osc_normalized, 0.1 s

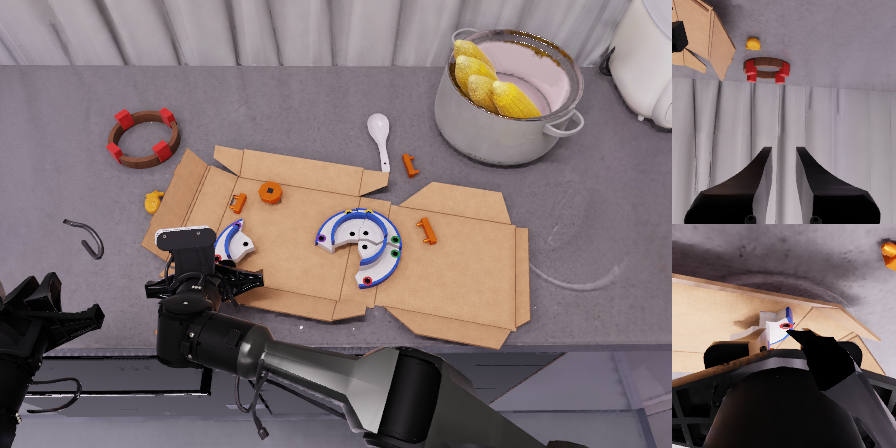R 319 179 49, 69 8 -72, -10 100 2, 32. L 224 337 203, 91 16 -39, -18 98 -2, 17. Camera -8 -2 711, 52 -2 -85, -3 -100 0

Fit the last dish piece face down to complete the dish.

[0.002, -0.001, 0.006, -0.004, -0.009, 0.002, 0.29, 0.001, -0.003, 0.000, -0.005, -0.006, 0.004, 0.63]
